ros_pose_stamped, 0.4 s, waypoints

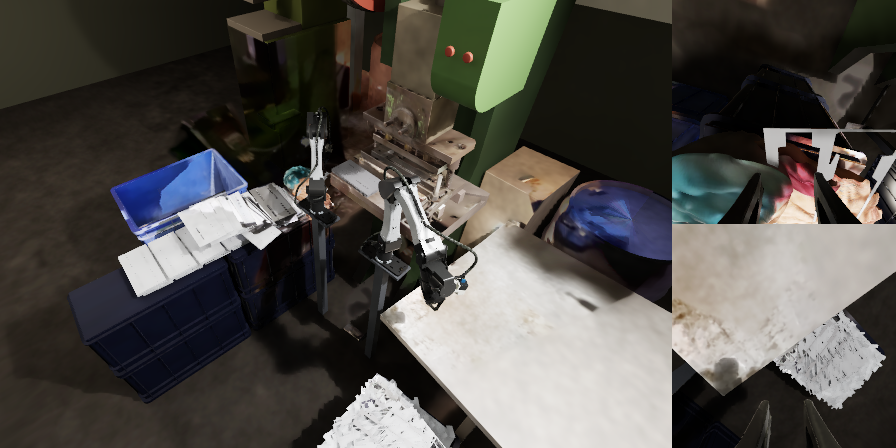R -86 -487 91, 8 -28 -96, -67 -72 16, 25. L 319 523 -62, 0 0 -100, 24 -97 0, 39. Camera -800 -731 1170, 49 50 -71, 71 -70 0
right_pose: {position: {x: -0.0855, y: -0.4872, z: 0.0909}, orientation: {x: 0.924, y: -0.352, z: 0.090, w: 0.118}}
right_gripper: {position: 0.0250}
left_pose: {position: {x: 0.3194, y: 0.5230, z: -0.0621}, orientation: {x: 0.993, y: 0.122, z: 0.002, w: 0.000}}
left_gripper: {position: 0.0385}

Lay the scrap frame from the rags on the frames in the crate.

right_pose: {position: {x: -0.0774, y: -0.4799, z: 0.0864}, orientation: {x: 0.928, y: -0.344, z: 0.104, w: 0.104}}
right_gripper: {position: 0.0257}
left_pose: {position: {x: 0.3186, y: 0.5353, z: -0.0865}, orientation: {x: 0.993, y: 0.122, z: -0.004, w: 0.005}}
left_gripper: {position: 0.0376}
